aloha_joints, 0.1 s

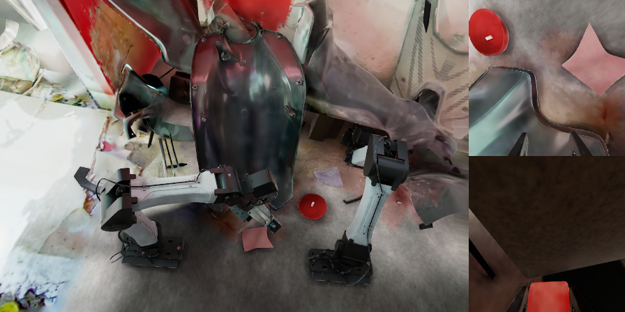R joints -11 129 62 38 8 7, 534 -438 12, 82 -30 -48, -36 -93 -3, 40. L joints -72 86 71 -52 -2 62, 114 -19 158, 16 -35 -92, -70 62 -35, 40. Camera -198 40 990, 51 2 -86, 8 -100 2
[-1.256, 1.505, 1.235, -0.909, -0.040, 1.076, 0.42, -0.192, 2.256, 1.080, 0.670, 0.140, 0.114, 0.43]

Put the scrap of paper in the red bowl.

[-1.256, 1.505, 1.235, -0.909, -0.040, 1.076, 0.42, -0.233, 2.199, 0.899, 0.819, 0.019, 0.034, 0.38]
